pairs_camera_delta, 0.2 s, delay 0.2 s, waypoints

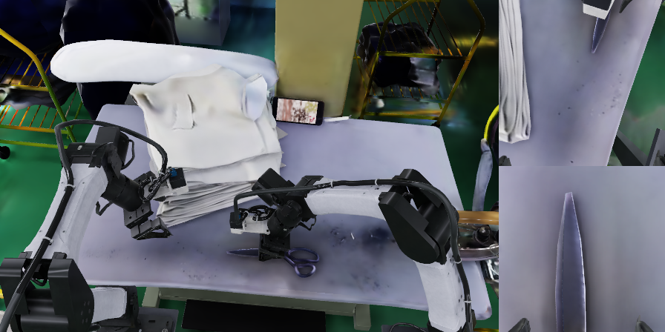R 34 197 1037, -37 59 72, 5 -76 64, 66. L -187 107 905, 50 47 73, 25 73 -64, 91. Camera 948, -1 -65 -76

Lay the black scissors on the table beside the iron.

R: position x=+6 y=+18 z=+10 rotation rx=-0.9 ry=+1.6 rz=-0.2 grip=+1 | L: position x=-1 y=+1 z=+0 rotation rx=-0.1 ry=-0.6 rz=-0.3 grip=+1
